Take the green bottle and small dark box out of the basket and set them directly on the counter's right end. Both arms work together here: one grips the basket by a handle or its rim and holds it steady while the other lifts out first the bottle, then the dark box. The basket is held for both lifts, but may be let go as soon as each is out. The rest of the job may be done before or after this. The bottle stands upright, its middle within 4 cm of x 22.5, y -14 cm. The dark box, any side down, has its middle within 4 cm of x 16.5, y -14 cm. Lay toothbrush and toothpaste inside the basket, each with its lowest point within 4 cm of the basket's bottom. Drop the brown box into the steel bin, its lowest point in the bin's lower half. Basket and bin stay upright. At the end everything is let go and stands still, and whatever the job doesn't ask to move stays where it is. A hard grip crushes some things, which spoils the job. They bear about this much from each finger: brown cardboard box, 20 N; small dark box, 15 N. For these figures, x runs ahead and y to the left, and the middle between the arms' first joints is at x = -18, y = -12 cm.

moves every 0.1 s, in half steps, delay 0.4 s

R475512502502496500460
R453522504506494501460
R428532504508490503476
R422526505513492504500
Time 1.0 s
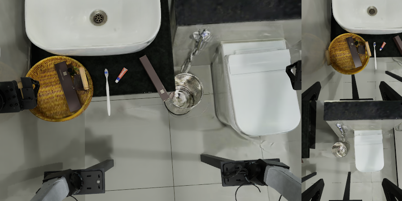C579 R595634297498587549600500504095 L420634285500587549600497505094

R425520510517496505500
R427520514519498505500
R426522516519498505500
R426522518519498505500
R426520518519498505500
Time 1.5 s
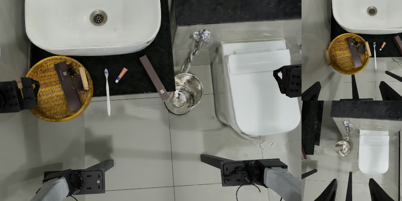C579 R582642297493587549599501514053 L420634285500587549600497505094

R426518520519500507500
R428518520519500507500
R426518520519500507500
R424520520519498507500
R424520520519498507500
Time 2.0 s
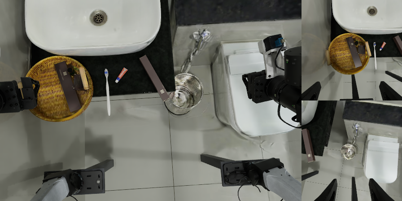C579 R565650297487584553597501523053 L420634285500587549600497505094

R423524523519498507500
R421526523517498507500
R421526523517498507500
R419524523517496509500
R417526522517496509500
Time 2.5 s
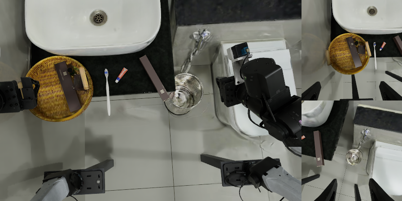C579 R551656298482579558596501529053 L420634285500587549600497505094

R417524521517496509500
R415526520517496509500
R417526521517496509500
R417526521517496509500
R421532521517494509500
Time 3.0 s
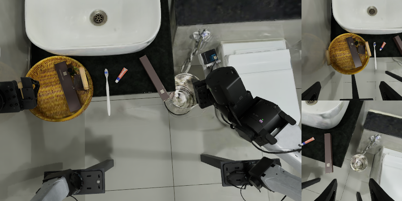C579 R533665299476575562593500537053 L420634285500587549600497505094

R425538524517494509500
R433540523517494509500
R450524520515496509500
R462520520513498508500
R472516522513498508500
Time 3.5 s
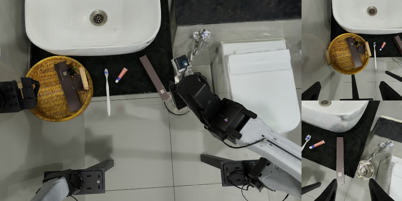C579 R519672301471571564591499542053 L420634285500587549600497505094

R476524520511498504500
R481528515508496501500
R484522513508496501500
R486514512508496503500
R488514512508498503500
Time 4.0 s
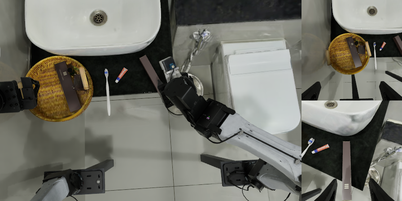C579 R511680304466567567590501545053 L420634285500587549600497505094

R488516510506498501500
R488518510
R490518509504498501500
R493512507
R497508504
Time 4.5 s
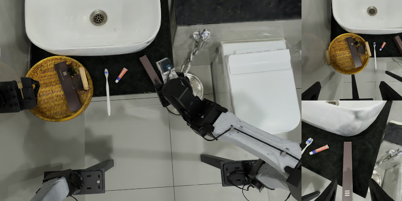C579 R509684306465564568589500546053 L420634285500587549600497505094

R497504504
R498506502
R498506502
R498506502
R500506500
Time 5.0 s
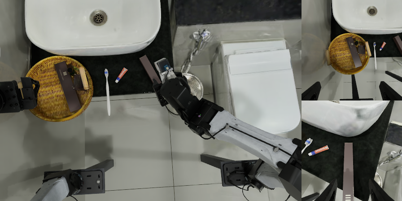C579 R508686306464563568589500546053 L420634285500587549600497505094

R500506500
R500506500
R500506500
R500506500
R498506500
R498504502
R498504502
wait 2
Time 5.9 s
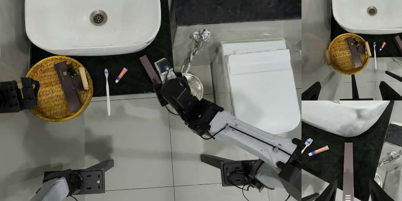C579 R508686307464563569588500547053 L420634285500587549600497505094

hold
R490524509
R479546517
R474564522
R472558524
R471536526505498505500
R469516525507498507500
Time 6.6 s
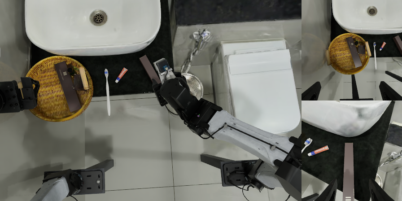C579 R507688307464563569588500547053 L420634285500587549600497505094

R472498522507498509500
R476494520507500509500
R479494519505500509500
R481500517505500507500
R485502518503500507500
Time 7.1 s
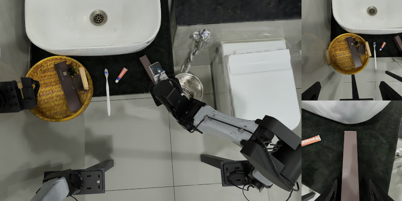C579 R504703309466566567588497548053 L420634285500587549600497505094

R485502516503500505500
R487502516503500505500
R485502516503500505500
R487496516503500505500
R490496512
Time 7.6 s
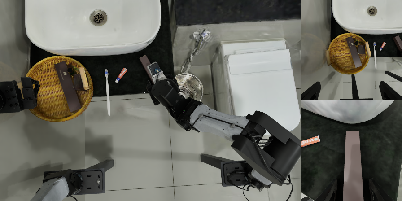C579 R503706310465565568588498548053 L420634285500587549600497505094

R494496509
R494496509
R494496509
R494496509
R495496507
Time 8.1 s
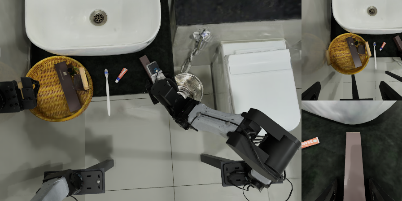C579 R502707312464563568588499548053 L420634285500587549600497505094

R495496507
R495496505
R495496505
R495496505
R497496504
R498498502
hold
R497498504
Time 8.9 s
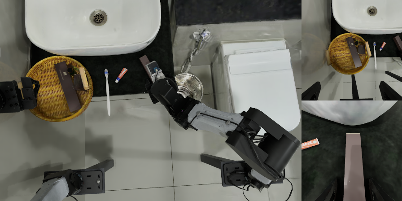C579 R501707312464563569588499548053 L420634285500587549600497505094

R498498502
R498498502
R498496502
R498498502
R498496502
R497496504
R497496504
R498498502
R498498502
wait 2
R498498502500500502495
R498496502500500502495
R500498502500500502494
R500498502500500500494
R500498502500500500494
R500496502500500500494
R500498502500500500494
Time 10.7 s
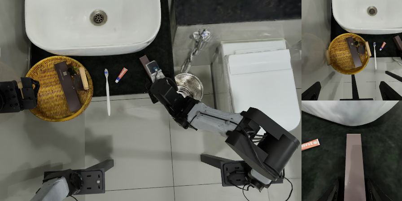C579 R501707312463563568588499548047 L420634285500587549600497505094

R500498502500500500494
R500498502500500500494
R500498502500500500494
R500498502500500500494
R500498500500500500495
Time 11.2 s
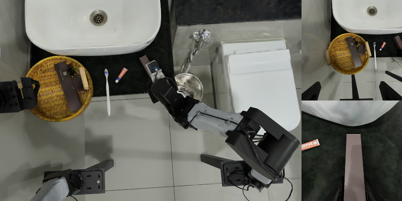C579 R501707312463563568588499548035 L420634285500587549600497505094

hold
hold
hold
hold
hold
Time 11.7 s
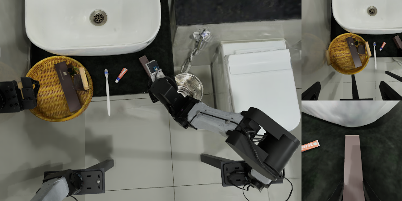C579 R501706313463563569588499548028 L420634285500587549600497505094

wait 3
R497484491502500502500
R496468485505500507500
R498444473507500509500
R500418464510502514500
R506402452510502514500
R517404446509504510500
R521438461503506505500
R520472477500506500500
R516500491498506498500
R515506492498506498500
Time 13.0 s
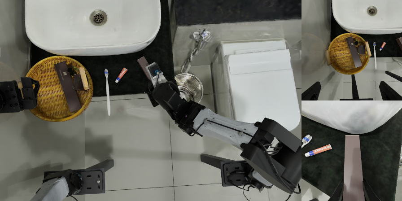C579 R500696307459558570587502550028 L420634285500587549600497505094

R511502494
R511500494
R509500495
R509500495
R509498493
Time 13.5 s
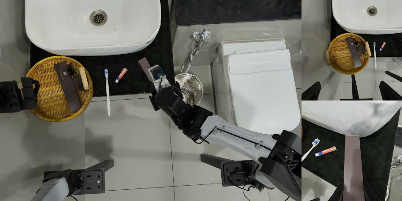C579 R502690304459557571587501549028 L420634285500587549600497505094

R509498493
R509498495
R509498495
R507498495
R507498495
R507498495
R507498495
R507498495
R507498495
R505494497
R502490498
R500488500
R498488500
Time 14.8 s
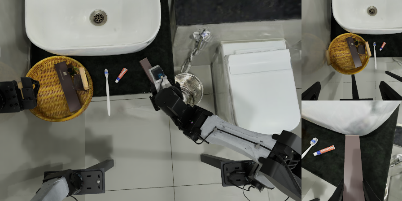C579 R503691304460558571588501548028 L420634285500587549600497505094

R498488500
R498488500
R498488500
R525490510496500501500 L511512504500504500460
R550492519490502498500 L525522508502508502460
R573496526485502493500 L534532512502512502460
R584502530483504491500 L538528515507514505481
R583512524480500488500 L534522516510512504490
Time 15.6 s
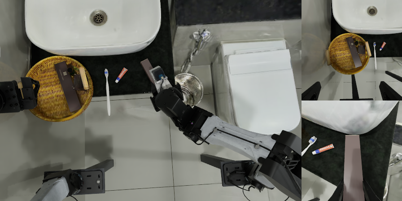C579 R503692304461558571588501547028 L420634285500587549600497505085

R556516507484494489500 L522510516511508504500
R556518507482492489500 L521510518511506504500
R561516510482492489500 L525514518511508504500
R574514517480494488500 L535522518510512504500
R555506513485496491500 L522512516510508504500
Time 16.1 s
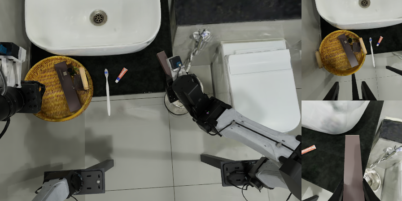C579 R518690310467564569591503540028 L428643286504589546600498495037

R547510512483494491500 L521512518510508504500
R546514516483492491500 L525514518510508504500
R558518526479492490500 L535522518510512504500
R564540529477496490500 L539524521510512504500
R551564521473492489500 L537524522512512502500
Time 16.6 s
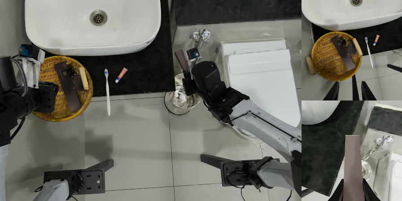C579 R532694314475574563593501537028 L434648288507588546599499487037

R541584511472490487500 L537522522512512502500
R525592506473490489500 L537522522512512502500
R515590509477492492500 L538520525512512502500
R504590511481492495500 L538522525512512502500
R498590512482492497500 L536524526512512502500
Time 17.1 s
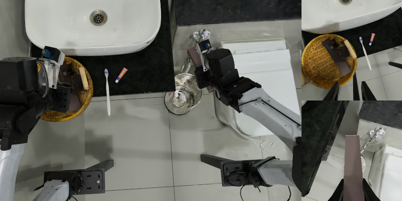C579 R545699319480582554594499535028 L441656290510588546597501477037

R495588515486494498500 L538528527510512502500
R491588517488494498500 L538530527510512504500
R491560517492494501500 L527520523508508503500
R491560515492494501500 L527522523508508503500
R491566515492494501500 L528524525508508501500
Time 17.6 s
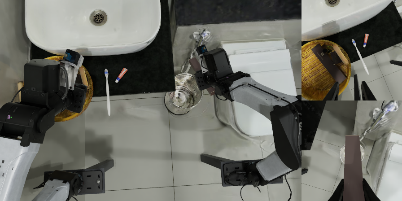C579 R549718318486591539593498536028 L449663292514587547594503467037

R491588515488496500500 L536534524508512503500
R495572505488496500500 L525526520506508501500
R497572504488496500500 L524524524506508501500
R497572508488496500500 L524524526508510501500
R494592511486496500500 L532536528508514503500
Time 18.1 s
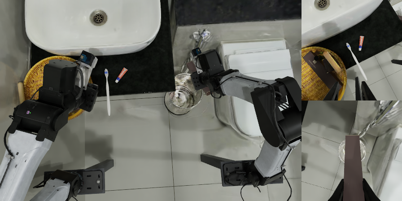C579 R548732320489594533593498537028 L456669294516587547592505460037

R498576502486496500500 L525530520506512503500
R501578494484496497500 L522528524506510503500
R500578498484496497500 L520530528508510501500
R500596500482496497500 L522542528508510501500
R504580487482496497500 L517534521506508501500
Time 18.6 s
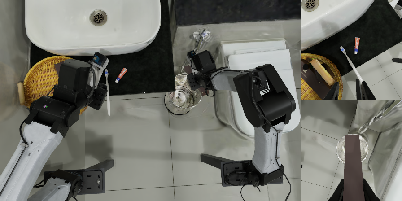C579 R548746321492596527593498537028 L461676296518587546589506455037

R508582479480496497500 L516530525506508501500
R507586481478496496500 L515530531508510501500
R504600489478496496500 L515542533508510501500
R508582479478496496500 L510534522506508501500
R511584471476496496500 L509514518506506499500
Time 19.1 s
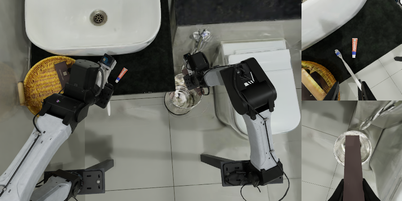C579 R547760322494598520593498537028 L463684299519587546587507451037

R511588473474498496500 L508496515507504497500
R508598479476498496500 L506494511506504499500
R514582468476498496500 L507496509
R517574458474498496500 L505498507
R514564464476498496500 L505498507
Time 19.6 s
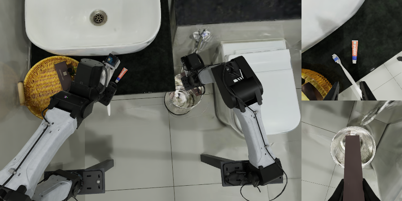C579 R546774325496599515593498537028 L464689302519586547585509449037

R511562471480498497500 L505498507
R514558466480498497500 L505498507
R517554460478498496500 L505498505
R517550462480498497500 L505498505
R514546464482498497500 L505498505
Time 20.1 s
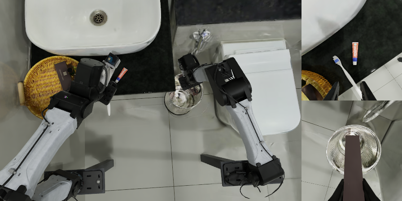C579 R545784326499599510593497538028 L465689303519586547585509448037

R514542464482498499500 L505498505
R514542464482498499500 L505498505
R516542464482498499500 L503498505
R517538462482498499500 L503500505
R517532462482498499500 L504500503
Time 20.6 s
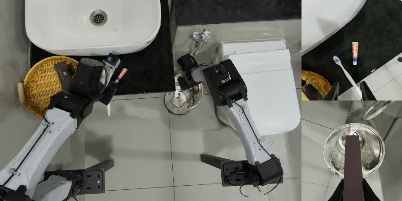C579 R545790326500600507593497538028 L465689303519586547585509448037

R517528462484498499500
R514526464486498500500
R514526464486498500500
R514526464486498500500
R514526464486498500500
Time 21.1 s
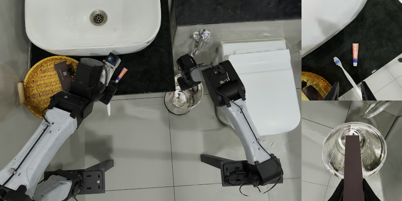C579 R546792326501600505593497538028 L465689303520585548585510448037

R514526464486498500500
R514526464486498500500
R514522468486498500500
R510514477490498500500
R503504492
hold
R496498501
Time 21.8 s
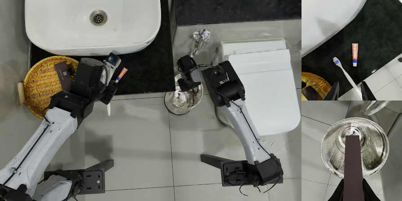C579 R547794323501600502593498538028 L465689303520585548585510448037

hold
hold
R498498502500500500518 L510522514
R498498502500500500518 L520544526
R498498502500500500511 L525562535
L521562534502500498500
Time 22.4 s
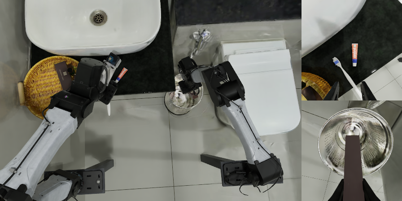C579 R548796321501600499592499538028 L465689303520585548585510447037

L515548533
L511538528507498497500
L509528518
L505528507
L500528500
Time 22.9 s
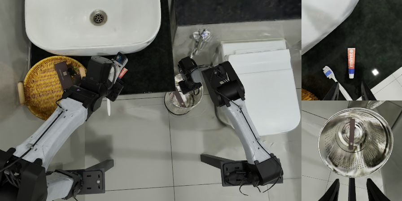C579 R548796321501600499592499538045 L469699308520587546583509445037

L496530497
L495530495
L495528495
L495526495
L493528495
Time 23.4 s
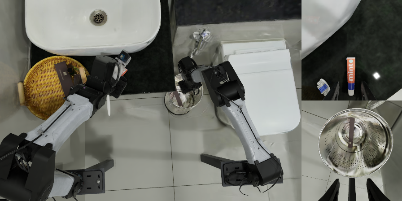C579 R547795321501600499592499538045 L471704311522585548583510445037

L493524493
L493520493
L493514493
L491514490496496501500
L492514488496496501500
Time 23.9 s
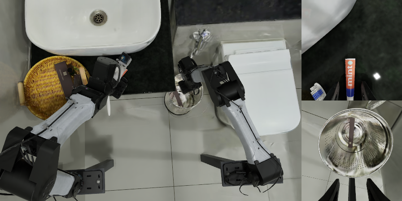C579 R547795321501600499592499538045 L471708312522585549583510445037

L492514488496496501500
L492514488496496501500
L492514488494496501500
L492514488494496501500
L492514488494496501500
L492514488496496501500
L492514488496498501500
L492514488496498501500
L492514488493498503500
L492514488493498503500
L492514488493498503500
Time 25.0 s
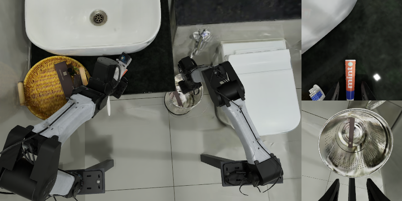C579 R547795321501600499592499538045 L472708312523584550583510445037

L492514488493498503500
L492514488493498503500
L492514488493498503500
L492514488493498503500
L492514488493498503500
L492514488493498503500
L492514488493498503500
L492514488493498503500
L494512489493498503500
L494512489493498503495
L494512489495500503495
L494512489495500503494
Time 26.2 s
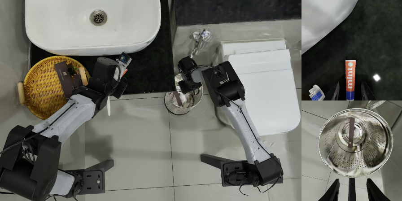C579 R547795321501600499592499538045 L472708312523584550584510446037

L491512490495500503494
L490512490495498503494
L489512492497498506494
L489512492497498506494
L489510492497498506494
